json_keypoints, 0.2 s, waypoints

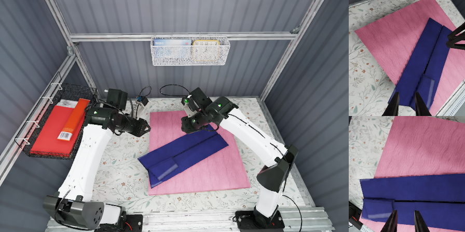R 323 9 259, 30 38 -88, 41 -88 -24, 23. L 302 176 298, 37 -50 -78, -56 -79 24, 22. Camera -111 73 882, 63 -2 -78, -3 -100 0
{"right": {"points": [286.9, -36.3, 364.5, 314.2, 28.0, 264.5, 332.1, -10.2, 254.3]}, "left": {"points": [257.9, 235.7, 391.7, 290.5, 159.2, 302.7, 314.1, 192.3, 292.7]}}

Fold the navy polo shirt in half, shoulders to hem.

{"right": {"points": [260.8, 29.1, 345.7, 290.6, 88.7, 243.6, 311.2, 51.5, 236.9]}, "left": {"points": [211.9, 279.2, 417.6, 271.9, 211.4, 335.9, 283.9, 250.5, 323.5]}}
